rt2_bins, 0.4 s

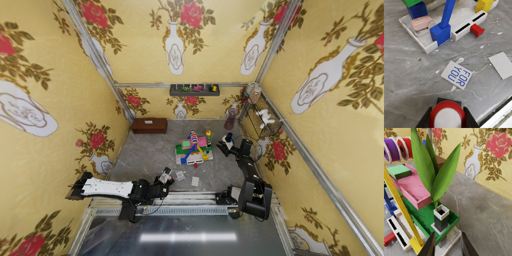R 307 -245 196, 62 74 -24, 77 -63 5, 30. L 100 101 101, 61 -41 -68, -54 -84 2, 35. Camera -134 -53 893, 65 0 -76, 0 -100 -1

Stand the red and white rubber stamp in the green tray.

0 128 128 128 128 128 128 173 175 129 164 125 128 87 255
